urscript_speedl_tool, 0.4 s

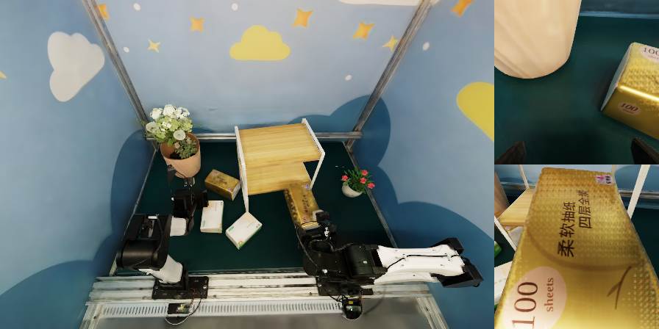R 226 669 277, -20 39 90, 98 1 21, 75. L -229 823 492, 1 48 88, 100 -4 1, 92. Camera 875, 1 78 63, 100 -2 0

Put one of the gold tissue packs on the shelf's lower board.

speedl(in_tool([0.009, 0.003, 0.005, -0.01, 0.02, 0.02]), a=5) # right
rq_move(161) # right
speedl(in_tool([0.000, 0.000, 0.000, 0.00, 0.00, 0.00]), a=5) # left
rq_move(0) # left
